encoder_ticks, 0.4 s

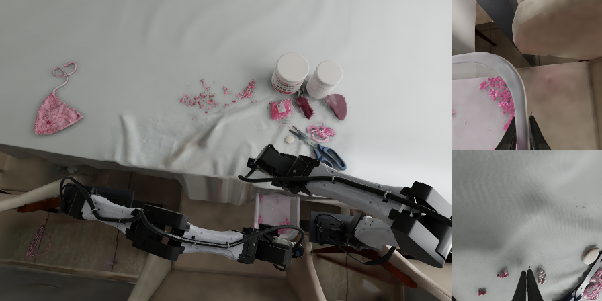R joints 61 93 49 -39 18 -23, 181 -178 20, 32 -5 -95, 94 -11 33, 0. L joints -97 151 111 -22 -11 1, -43 -189 -81, 13 -48 -87, -98 6 -18, 12. Camera 10 -13 850, 24 3 -97, 11 -99 0
2745,3111,2610,1600,2257,1784,0,941,3768,3308,1798,1924,2063,12

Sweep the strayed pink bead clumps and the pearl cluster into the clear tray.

2751,3126,2594,1631,2274,1799,0,941,3768,3308,1798,1924,2063,0
